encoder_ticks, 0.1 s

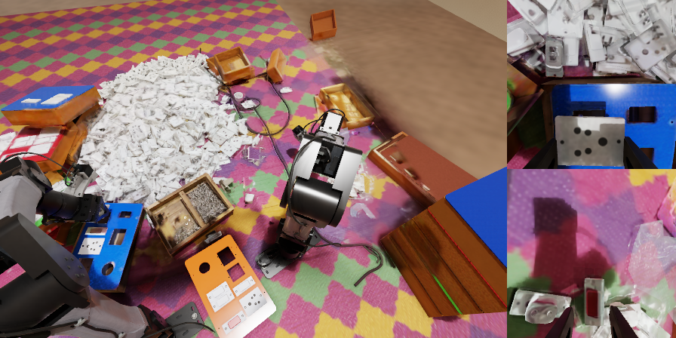R joints -56 80 40 -21 -2 -57, 187 -455 52, 31 -39 -87, -4 -92 39, 36. L joints 9 102 79 -56 14 42, 370 220 93, 21 -20 -96, -57 -82 5, 58. Camera -108 3 707, 47 -32 -82, -55 -83 0
1406,2953,2507,1813,2026,1394,36,2154,3211,2951,1409,2207,2530,58

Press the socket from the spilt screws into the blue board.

1404,2953,2507,1818,2023,1400,35,2156,3211,2947,1405,2202,2535,43
